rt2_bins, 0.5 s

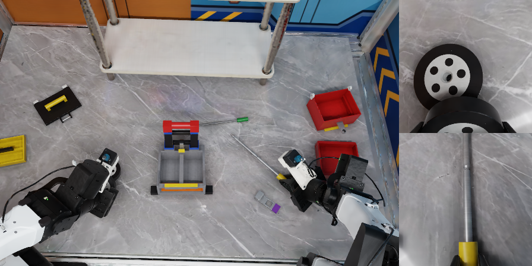R 250 -279 14, 48 49 -72, 71 -70 0, 16. L 213 192 28, 51 -10 -86, -43 -89 -15, 64. Camera -43 -40 890, 43 -1 -90, 2 -100 2

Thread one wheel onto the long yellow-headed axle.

0 130 131 176 127 126 141 251 131 114 172 113 124 115 119
